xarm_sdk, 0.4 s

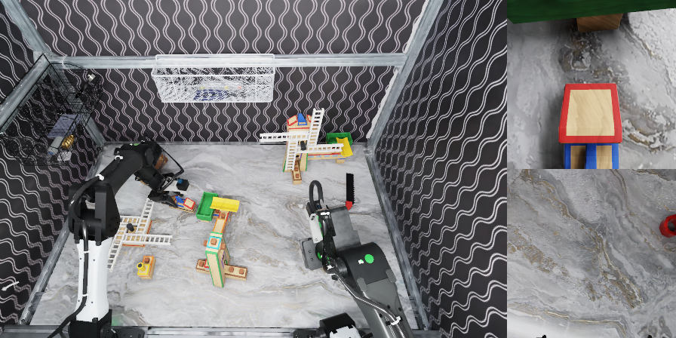R 196 -255 211, 49 13 -86, 25 -97 0, 57. L 439 180 47, -13 -47 -87, -97 26 1, 46. Camera -101 -108 914, 62 1 -79, 1 -100 -1
right.set_servo_cartesian([196.2, -254.8, 211.5, -179.8, -30.4, 14.6])
right.set_gripper_position(511)
left.set_servo_cartesian([439.1, 180.1, 47.2, 179.6, -29.4, -104.7])
left.set_gripper_position(412)

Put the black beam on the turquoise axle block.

right.set_servo_cartesian([196.3, -254.8, 211.5, -179.8, -30.4, 14.6])
right.set_gripper_position(520)
left.set_servo_cartesian([439.5, 169.1, 32.9, 180.0, -29.9, -104.8])
left.set_gripper_position(409)
